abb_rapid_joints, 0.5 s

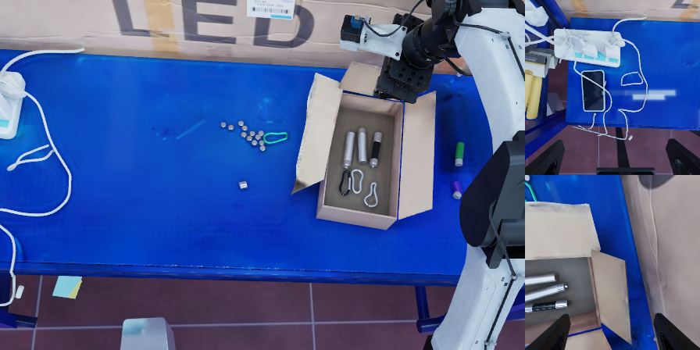R joints 0 122 113 -66 -11 -72, 473 -271 127, 24 20 -95, 94 -29 18, 78. L joints 12 77 97 -84 5 11, 274 353 296, 44 0 -90, 0 -100 0, 95. Camera 0 -1 853, 37 -9 -92, -3 -100 8
T_ROB_R: MoveAbsJ [0.5,122.3,113.0,-66.3,-11.1,-72.4], vmax, fine, tool0;
T_ROB_R: g_MoveTo 78.4;
T_ROB_L: MoveAbsJ [12.5,77.3,96.9,-84.1,5.5,10.7], vmax, fine, tool0;
T_ROB_L: g_MoveTo 94.6;

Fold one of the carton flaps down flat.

T_ROB_R: MoveAbsJ [0.0,122.1,106.8,-61.7,-13.2,-74.9], vmax, fine, tool0;
T_ROB_R: g_MoveTo 78.6;
